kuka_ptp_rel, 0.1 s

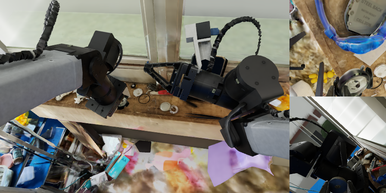R joints 28 101 37 73 -50 56, 304 78 221, 20 97 12, 66 -5 -75, 24. L joints -8 90 53 -45 -1 -76, 288 192 50, 16 0 -99, 92 -37 15, 12. Camera 64 22 536, 47 16 -87, 17 -98 -9

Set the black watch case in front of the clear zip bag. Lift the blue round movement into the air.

R: GRIP(18.9)
L: PTP_REL {A1 -0.06, A2 0.18, A3 -0.48, A4 0.64, A5 -0.01, A6 -0.05}
L: GRIP(6.7)
